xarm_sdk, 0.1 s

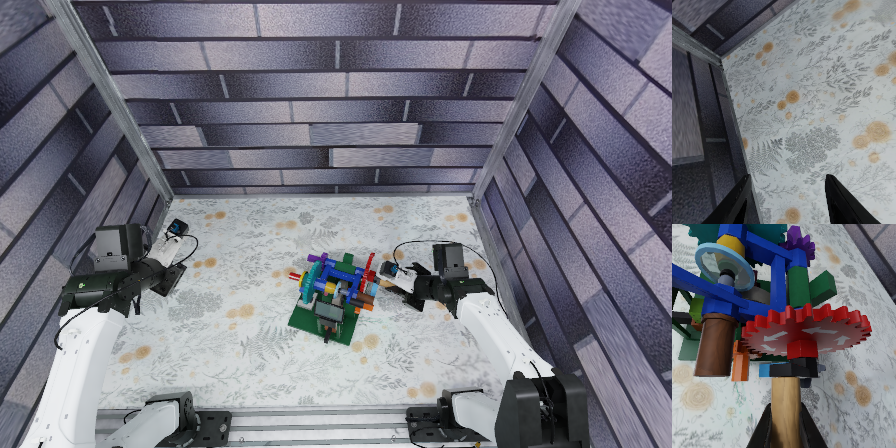R 286 -187 157, 42 61 -67, 91 -34 25, 18. L 285 335 272, 67 7 -74, -35 -85 -39, 56. Camera -115 -36 903, 63 -1 -78, -2 -100 0
right.set_servo_cartesian([285.9, -187.0, 156.6, 159.4, -44.3, 84.0])
right.set_gripper_position(166)
left.set_servo_cartesian([284.9, 335.2, 272.2, -152.0, -32.8, -38.4])
left.set_gripper_position(499)

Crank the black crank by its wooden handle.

right.set_servo_cartesian([274.3, -180.3, 126.1, 162.1, -45.5, 82.6])
right.set_gripper_position(4)
left.set_servo_cartesian([284.9, 335.2, 272.0, -152.1, -32.8, -38.3])
left.set_gripper_position(497)
